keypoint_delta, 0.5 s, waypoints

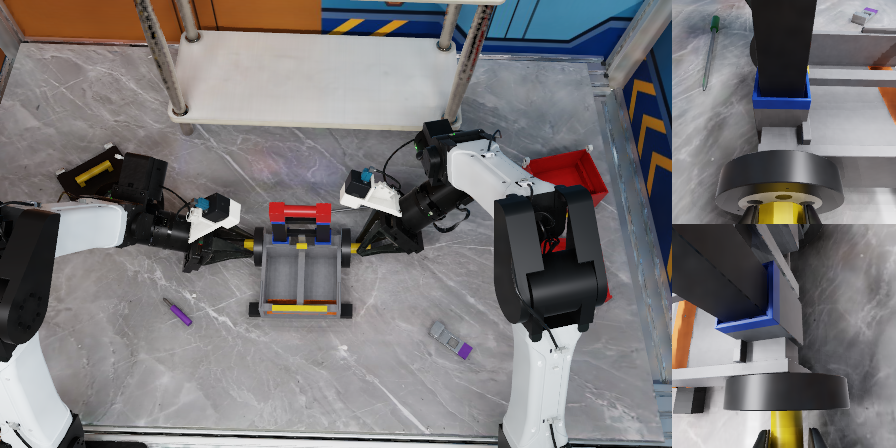R 64 853 375, -71 66 -25, 1 36 93, 21. L -122 855 373, 91 41 -2, -1 -2 -100, 24. Camera 890, 2 90 43, 100 -2 0

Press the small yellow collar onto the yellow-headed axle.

R510485506500494482500506514 L492494500500500491500500509
